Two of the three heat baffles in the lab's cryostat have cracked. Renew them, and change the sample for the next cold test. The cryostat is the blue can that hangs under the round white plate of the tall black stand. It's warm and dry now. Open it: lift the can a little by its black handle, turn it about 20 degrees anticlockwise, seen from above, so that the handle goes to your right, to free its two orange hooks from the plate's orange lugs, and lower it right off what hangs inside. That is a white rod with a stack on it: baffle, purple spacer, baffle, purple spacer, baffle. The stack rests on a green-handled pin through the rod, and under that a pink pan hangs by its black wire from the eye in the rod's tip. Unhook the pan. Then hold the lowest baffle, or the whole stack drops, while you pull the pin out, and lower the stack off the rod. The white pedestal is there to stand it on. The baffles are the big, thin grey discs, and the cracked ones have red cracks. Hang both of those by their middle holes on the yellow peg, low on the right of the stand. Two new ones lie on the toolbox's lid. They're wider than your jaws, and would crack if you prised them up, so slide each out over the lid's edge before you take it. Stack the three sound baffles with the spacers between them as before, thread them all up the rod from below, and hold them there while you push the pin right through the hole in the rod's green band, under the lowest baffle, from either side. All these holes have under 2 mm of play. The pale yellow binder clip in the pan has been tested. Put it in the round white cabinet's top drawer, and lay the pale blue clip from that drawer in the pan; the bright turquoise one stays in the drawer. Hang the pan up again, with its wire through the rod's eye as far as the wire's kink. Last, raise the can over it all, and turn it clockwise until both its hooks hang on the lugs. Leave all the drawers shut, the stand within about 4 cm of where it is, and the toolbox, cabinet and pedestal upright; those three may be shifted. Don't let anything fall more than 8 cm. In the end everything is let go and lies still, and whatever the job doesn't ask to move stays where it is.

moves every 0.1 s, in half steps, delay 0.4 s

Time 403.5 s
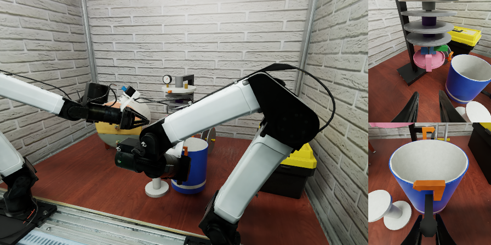C519 R500585384527552581595501468018 L468560426589528536538499407029

R466500536501482510490
R461502535499482513490
R456500538498480515490
R451498541498478517490
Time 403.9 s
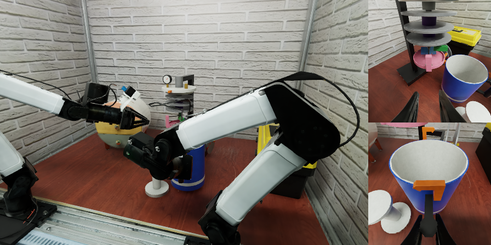C519 R500585388521549584597497477018 L468560426589528536538499407029

R450498546500474516490
R448498546500472516490
R448498546500470516490
R446494549503470518490
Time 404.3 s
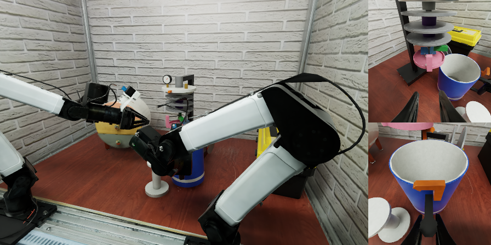C519 R500585393521549585598495479018 L468560426589528536538499407029

R448492548503472520490
R452494547503474520490
R454494545503474520490
R454492545503474520490
